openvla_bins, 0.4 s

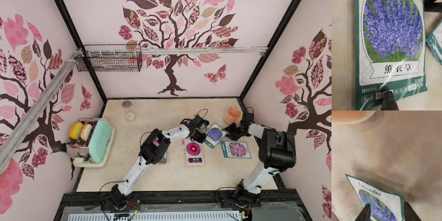R 404 149 984, -35 19 92, 49 87 0, 44. L 255 198 967, 63 46 63, 58 27 -77, 0. Camera 881, -1 -65 -76

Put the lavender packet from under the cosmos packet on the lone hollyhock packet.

128 124 126 142 120 134 117 128 128 128 128 128 128 1
